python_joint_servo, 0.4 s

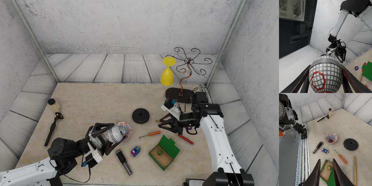R joints -2 75 71 -73 -58 -61, 240 -171 270, 16 85 -51, 93 -30 -20, 30. L joints -52 57 22 60 23 51, 144 16 358, 21 -90 39, -38 -44 -81, 64. Camera -131 -80 895, 66 2 -75, 2 -100 -1
right.servo_j([-0.031, 1.305, 1.246, -1.280, -1.012, -1.058])
right.gripper.move(0.030)
left.servo_j([-0.903, 0.991, 0.386, 1.041, 0.393, 0.890])
left.gripper.move(0.064)

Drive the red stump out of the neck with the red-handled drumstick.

right.servo_j([-0.177, 1.328, 1.108, -1.141, -0.986, -1.169])
right.gripper.move(0.036)
left.servo_j([-0.895, 1.002, 0.371, 1.054, 0.401, 0.888])
left.gripper.move(0.054)
